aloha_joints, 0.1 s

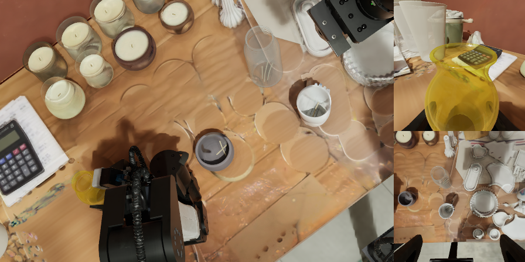R joints -13 77 98 -84 -5 -11, 275 -270 319, 47 -2 -88, -3 -100 0, 94. L joints -26 133 44 73 -76 -16, 407 205 47, 64 77 -7, 77 -64 0, 60. Camera 6 10 919, 40 -3 -92, -55 -80 -22
[-0.451, 2.319, 0.760, 1.270, -1.322, -0.280, 0.64, -0.231, 1.342, 1.719, -1.463, -0.093, -0.186, 1.00]

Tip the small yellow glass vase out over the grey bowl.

[-0.451, 2.321, 0.759, 1.272, -1.323, -0.263, 0.29, -0.231, 1.342, 1.719, -1.463, -0.093, -0.186, 1.00]
